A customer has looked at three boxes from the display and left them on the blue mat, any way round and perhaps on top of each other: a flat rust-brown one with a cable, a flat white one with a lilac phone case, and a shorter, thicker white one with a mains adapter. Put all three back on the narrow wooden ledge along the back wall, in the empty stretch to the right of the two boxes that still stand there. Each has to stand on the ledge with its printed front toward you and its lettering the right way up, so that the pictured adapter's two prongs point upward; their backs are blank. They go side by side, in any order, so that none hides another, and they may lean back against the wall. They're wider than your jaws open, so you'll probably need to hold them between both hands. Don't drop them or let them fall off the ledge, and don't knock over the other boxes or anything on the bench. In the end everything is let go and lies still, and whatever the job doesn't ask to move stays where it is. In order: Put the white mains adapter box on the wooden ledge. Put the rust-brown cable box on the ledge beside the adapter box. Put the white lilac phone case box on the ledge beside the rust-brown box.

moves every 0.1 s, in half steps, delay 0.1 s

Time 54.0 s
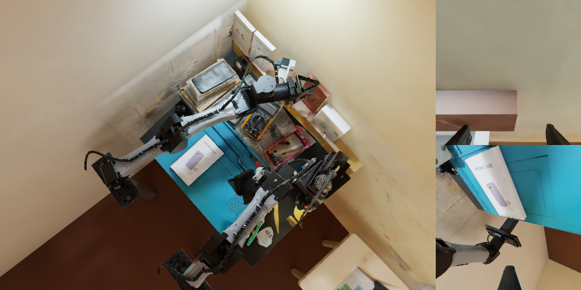C578 R501806286437573527526552419000 L572783363599501516501400501072

R498500498 L489466491500500496514
L481450487500500496512
R500504500500500498500 L472422476502500494512
R502508504500498496500 L462380467507498488507
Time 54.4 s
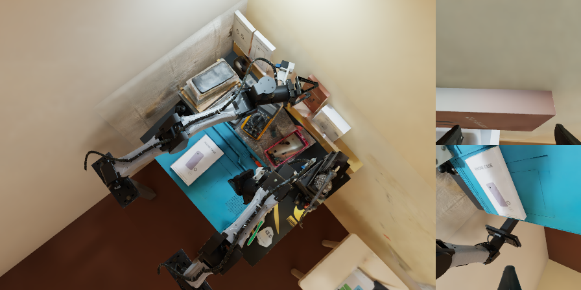C578 R501806286437573527526552419000 L571789362598508515507400504090

R501516508503498492500 L449362458509498487500
R503522514503496490500 L441366452511498487500
R507530520505496484500 L432396445514500495500
R510536529509494479500 L426424441516500503500
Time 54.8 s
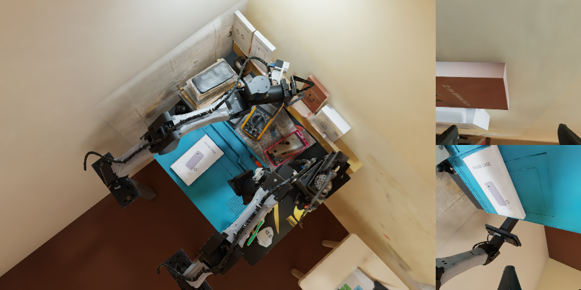C578 R500806286437573526525552418000 L563778357599507515507400501092

R512544537512492475500 L410462442519502513500
R521546549518492467500 L395484445525502522500
R528548562525492462500 L379510450530506530500
R533550570529492458500 L371528451534510536500
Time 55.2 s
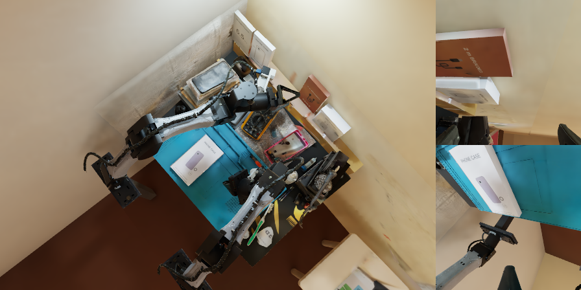C578 R496810286437575520529548417000 L548780349597520514521402493092

R535548575531492456500 L363554455537514543500
R537546579533492456500 L356574458539518549500
R537544581533492456500 L354588466539524551489
R537542583535494456500 L354594466537528553489
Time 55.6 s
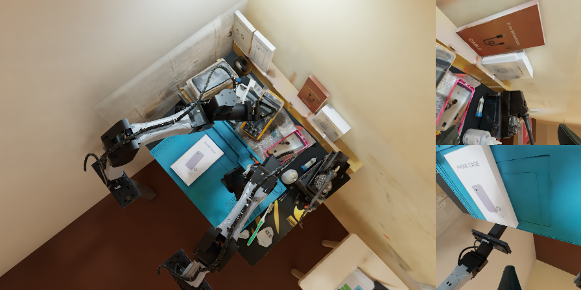C578 R495815289442579519538547420000 L527791342591540510542413475087

R536538585535494456500 L352598462535534552485
R536536587537494458500 L351600456531538552491
R536532593539494457500 L349600450527546550486
R536534595539496457500 L347598448525550550490
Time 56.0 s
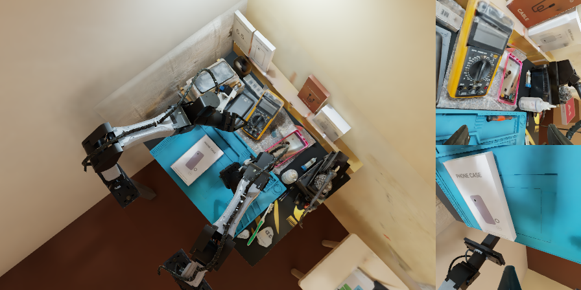C578 R494820293449584520545546424000 L506807338578562504557431455068

R533534598541496457500 L347594444521556546482
R535534603545496457500 L348590440517560543487
R533540600545496459500 L365582445516562535477
R531546600543498461500 L381574450514560527483
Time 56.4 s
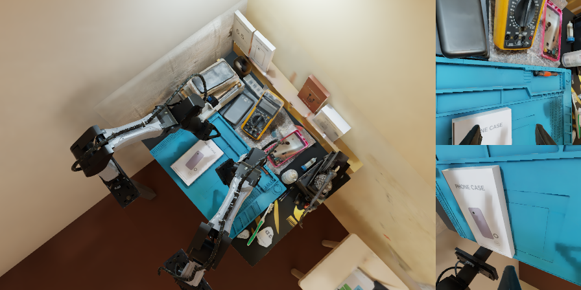C578 R492827297457587523553545428000 L483823331560579490554450432039

R528548584538498468500 L414564460511548517492
R525548570532500474500 L440554468507534509500
R530534564530500478500 L465528478506522502500
R534520566530502478500 L479514485502512500500
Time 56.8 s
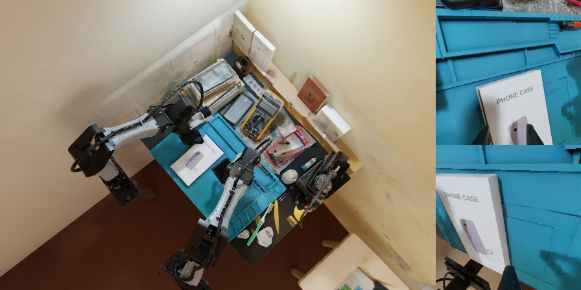C578 R490833298459588524555545429000 L475831328554583484545456422035

R533510568530500478500 L489502489500506500500
R532510566529500480500 L489502489
R532510564527500480500 L489502489
R532510564527500482500 L489502489
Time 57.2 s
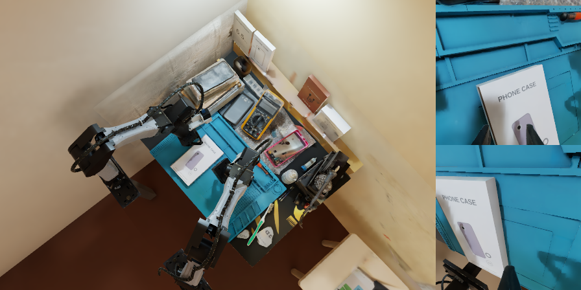C578 R491833299460588525556545430000 L475831328554583484543457421035

R530510560527500482500 L489502489
R528508556525500486500 L491500491
R525506550523500488500 L492498493
R523502546521500489500 L496496496
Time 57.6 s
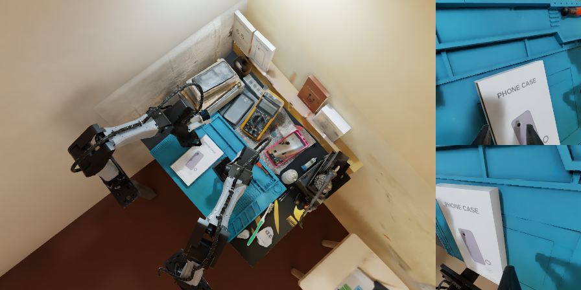C578 R492835301463589528557545432000 L474831327553583483543456421035

R519498539519500491500 L498496498
R514496533516500493500
R510496525512500495500
R507498516508500497500
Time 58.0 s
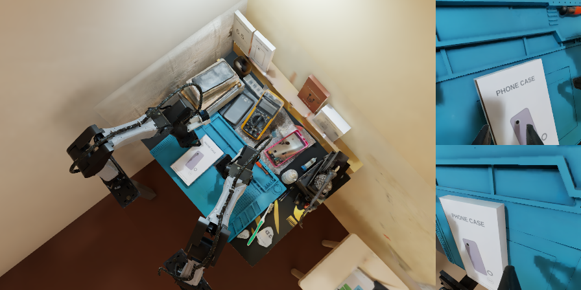C578 R494835305466588534559547435000 L474831327553583483543456421035

R503498508
hold
hold
hold
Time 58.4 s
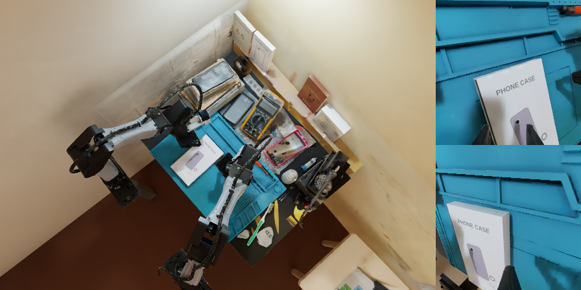C578 R495835306467588535559548435000 L474831327553583483543456421035

hold
R500508506502500498500 L508504507504500496500
R503516516506500496500 L515510513507500492500
R501536518506500498500 L515532513507500492500
R499552520 L511554513504500494500
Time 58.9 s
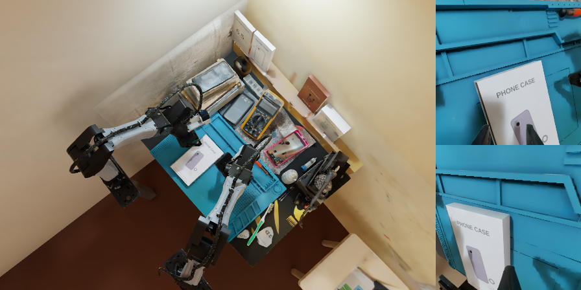C578 R494838308467587536560549436000 L475832328555582484542456420035

R495550512502502500500 L504562506500500500500
R493540508500500500500 L500558502
R496522506 L502538504500500500500
R499512508502500498500 L502530504
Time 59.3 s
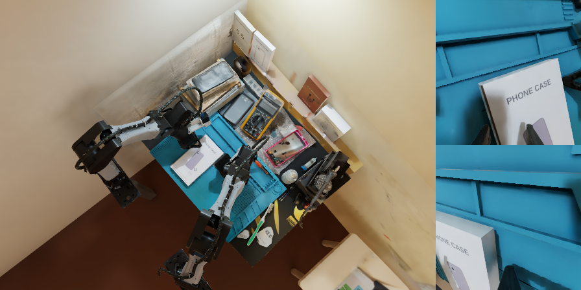C578 R493845308467588535559548435000 L474839327554582484543456421035

R496510506 L506524500500500502500
R492510505498502500500 L506520496
R485510511 L511518491
R481510513 L515514487
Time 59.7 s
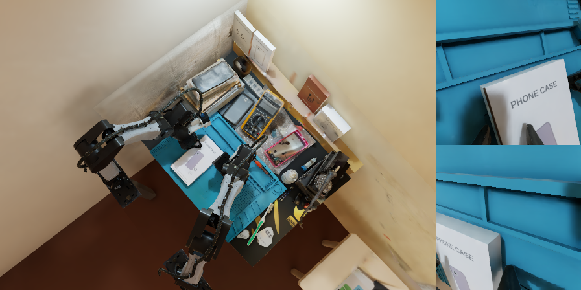C578 R492845310467587537559549436000 L474840327555582484543456421035

R479510517 L519514479
R481510519 L520516475
R481506513494500502500 L512514477498502504500
R480504507494498504500 L504512474496504506500
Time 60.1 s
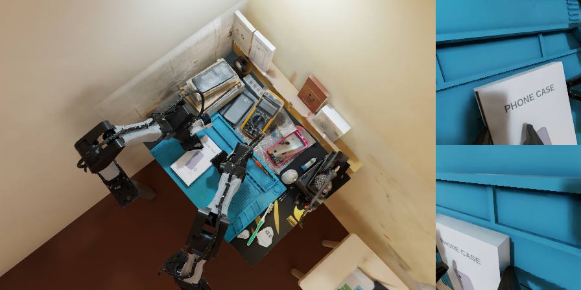C578 R491845311468588535558548434000 L476841326553583486545458421035

R480488503496496506500 L498496472496510504500
R480470501496496506500 L494480470500516504500
R484448505498496506500 L498458474504522502500
R491426513504496504500 L503442480510528499500
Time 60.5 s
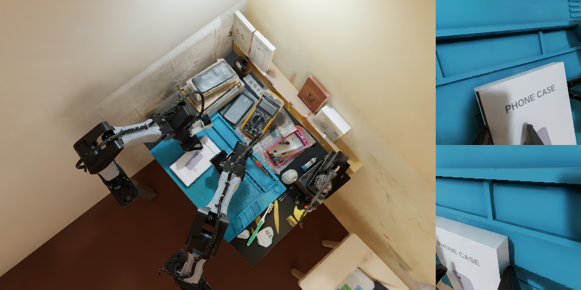C578 R489843309467589530558545432000 L474838325551585484543459420035

R504408530512496501500 L518428495517530491500
R512398537518498497500 L526424502523532488500
R519388545526498494500 L530426506525534486500
R525382550533498490500 L532428508527536484500
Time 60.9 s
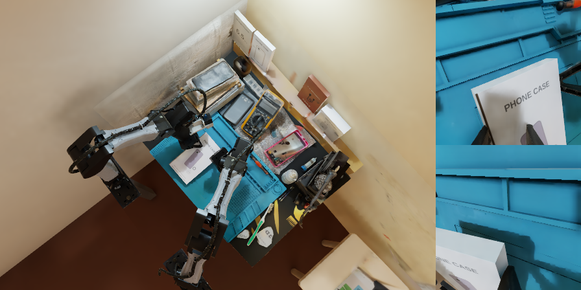C578 R492836312468589531558545432000 L477827327553584488532467411035

R526368554543496485500 L530426508533540482500
R528356560552494477500 L528424508537540480500
R517352551558494472500 L516426499541540481500
R507352545562492468500 L509428493544540479500
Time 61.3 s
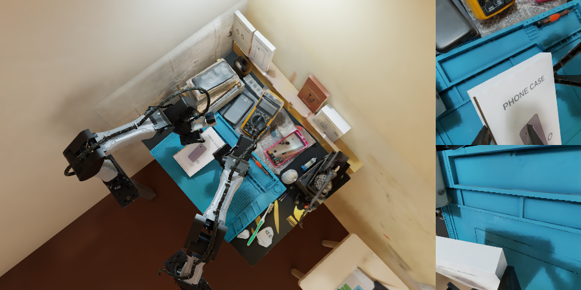C578 R495825315476587543561548437000 L479816329559580494515481403035

R492372528558492470500 L497444480537534482500
R479392517552490471500 L490460473529528486500
R471414508546490475500 L482480465521520489500
R470424504544492475500 L478490462515514493500
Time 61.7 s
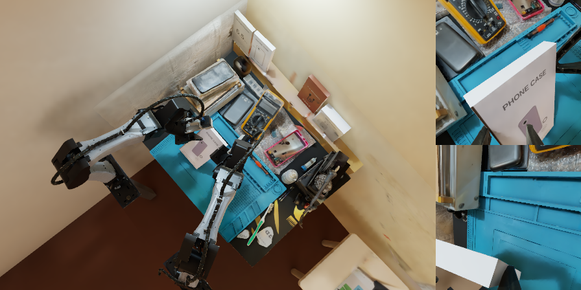C578 R493817314484582555567550445000 L476809328564576499506494400035

R470426502544492475500 L478492462513512493500
R470428498544492475500 L478494462511510493500
R470430498544492473500 L478500464511508493500
R472432496544494473500 L478502464511508493500
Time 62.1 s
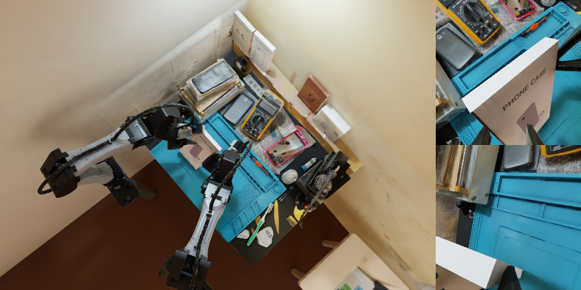C578 R488814309492575566574549453000 L470806323569573503504501400035

R472438496542494473500 L480506465511506493500
R472442494542494473500 L480510467509506493500
R470458492536492476500 L478520466506506496500
R467474488531492480500 L476532464502506500500
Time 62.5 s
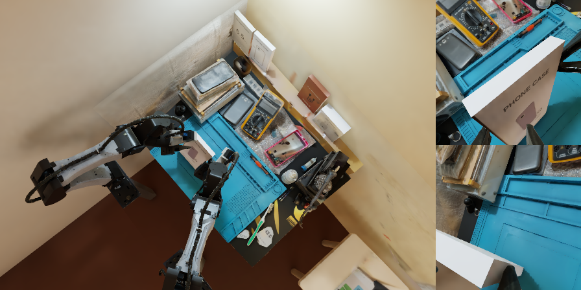C578 R484813305498568573579546459000 L466806319572569507503506400035

R467480484521492487500 L475536458500506504500
R465482480515494491500 L471540454495506508500
R471472488514494495500 L477536458491506507500
R474466494514494497500 L480532467491506509500
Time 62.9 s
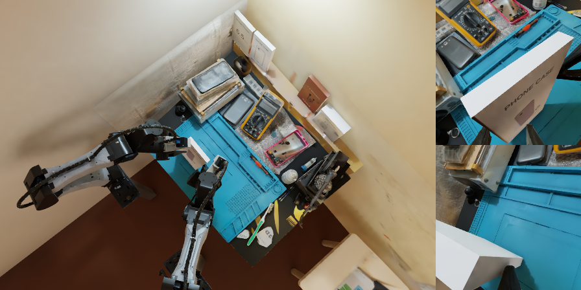C578 R478816300498567574582544462000 L463806315575566509503510401035

R486464503514496499500 L488530473491504509500
R491464507514498499500 L493526478491504509500
R495464510514498499500 L495526482491504509500
R495464510514498499500 L495528484491504509500
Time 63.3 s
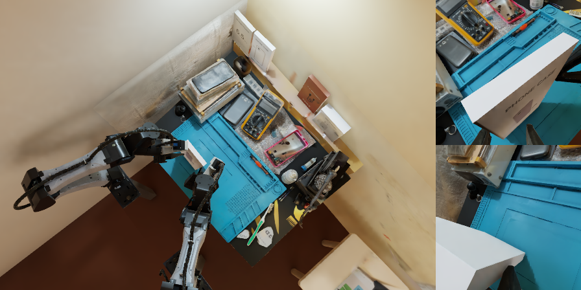C578 R478816299498567574582544463000 L462806314575566509503510401035

R495464510514498499500 L495528484491504509500
R495464510514498499500 L495526484491504509500
R495464510514498497500 L495526484491504509500
R497466512514498497500 L495524486493504508500
R497468514514498499500 L497518488496504506500
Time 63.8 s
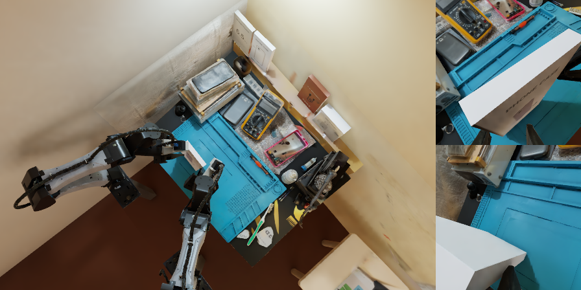C578 R478815298499567575582543462000 L461811313571570507503507400035

R493472516512496501500 L503500490
R493476516510494501500 L510482495501506492500
R493478516510494501500 L510482497501504492500
R493478516510496501500 L510482497501504492500
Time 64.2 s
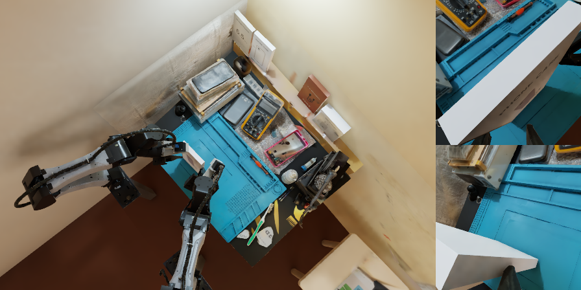C578 R478815298500566575582543462000 L460812313570571506502506400035

R493478516510496501500 L510484497501504492500
R493478516510496501500 L510484497501504492500
R493480514510496501500 L510486497500504494500
R493480514510496501500 L510486497500504494500
R493480514510496501500 L510486497500504494500
R493480514510496501500 L510484497501504492500
R493480514508496501500 L510484497501504492500
R493482514508496501500 L510484497501504492500
R493482512508496501500 L510486495500504494500
R493482512508496501500 L510486495500504494500
R493482512508496501500 L510486495500504494500
R493482512508496503500 L510486495500506494500
R493482512508496503500 L510486495500506494500
R493484512508496503500 L510484495501506492500
R493484510506496502500 L510484495501506492500
